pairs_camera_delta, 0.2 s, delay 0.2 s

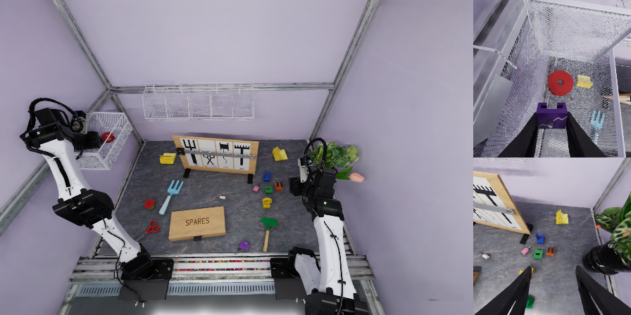R 253 88 767, -12 -26 96, 99 -11 9, 62. L -600 -67 776, -13 -4 99, 98 -13 12, 38. Camera 886, -1 -63 -77

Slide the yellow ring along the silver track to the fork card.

R: position x=-14 y=+12 z=+13 rotation rx=-6.7 ry=+3.6 rz=+13.9 grip=+16 | L: position x=+0 y=-4 z=-12 rotation rx=+2.0 ry=+0.0 rz=-0.1 grip=+11
